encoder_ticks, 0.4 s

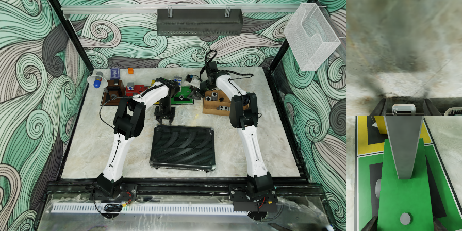R joints 14 153 133 -47 -42 -58, 540 -47 28, 11 72 -68, 99 -16 -1, 53. L joints -30 137 114 -79 5 -26, 346 87 18, -24 2 -97, -8 -100 0, 40. Camera -136 26 888, 52 2 -85, 1 -100 -2
2210,3787,3559,1512,1568,1391,53,1711,3605,3345,1144,2108,1757,40

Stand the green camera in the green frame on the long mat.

2210,3787,3559,1512,1568,1391,40,1711,3605,3345,1141,2108,1757,40
